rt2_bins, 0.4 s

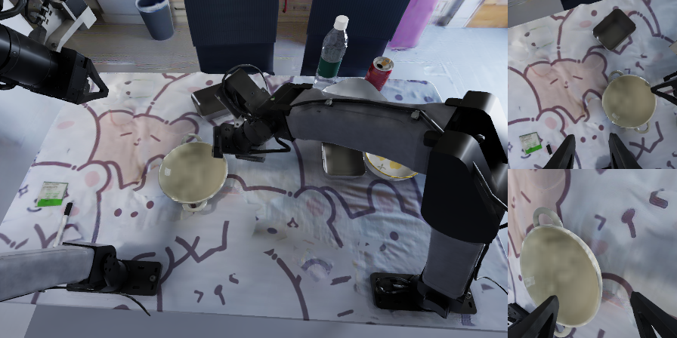R 280 92 96, 16 48 -86, 18 -87 -45, 73. L 270 299 310, 46 -12 -88, -27 -96 -2, 34. Camera -32 5 617, 46 5 -89, 5 -100 -3

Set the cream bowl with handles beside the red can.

0 128 129 128 129 127 128 123 128 128 128 128 128 128 161
